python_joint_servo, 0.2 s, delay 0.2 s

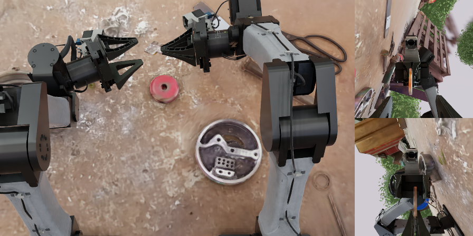R joints 6 124 84 -32 -83 38, 407 6 132, -5 99 -13, -34 -14 -93, 3. L joints 5 115 42 70 71 -109, 400 72 133, 41 -91 -2, 34 14 93, 57. Camera 0 -3 854, 33 -2 -94, -1 -100 2
right.servo_j([0.096, 2.171, 1.474, -0.560, -1.441, 0.670])
right.gripper.move(0.003)
left.servo_j([0.083, 2.006, 0.729, 1.219, 1.231, -1.897])
left.gripper.move(0.057)

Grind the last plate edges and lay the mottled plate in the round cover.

right.gripper.move(0.000)
left.servo_j([0.064, 2.015, 0.737, 1.226, 1.217, -1.903])
left.gripper.move(0.056)
